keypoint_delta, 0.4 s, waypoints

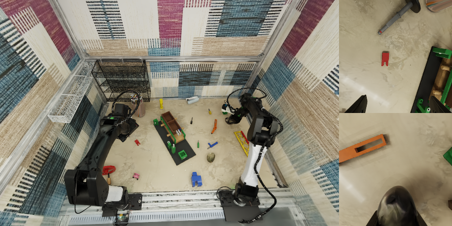R 434 836 598, -22 96 16, 62 2 79, 38. L -227 701 428, 3 92 39, 68 -30 67, 75. Camera 889, 0 78 63, 100 0 0

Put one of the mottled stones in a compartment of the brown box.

R502484499522500539476497480 L500500500497501497503499503
